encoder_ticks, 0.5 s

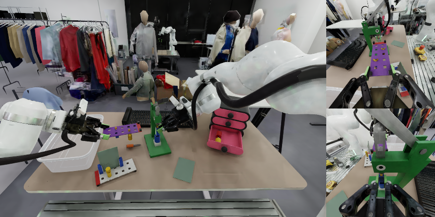R joints 37 20 -17 -114 79 107 -130, 484 8 116, -25 87 -43, 96 28 -1, 16. L joints -40 -30 40 -159 -66 136 125, 408 240 158, 25 -85 -46, -96 -28 0, 71. Camera -118 11 589, 86 -3 -50, -2 -100 2
2469,2281,1857,749,2942,3263,567,16,1592,1701,2507,233,1299,3597,3466,71

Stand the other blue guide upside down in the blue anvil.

2468,2296,1857,750,2950,3264,554,0,1592,1701,2507,233,1299,3597,3466,31
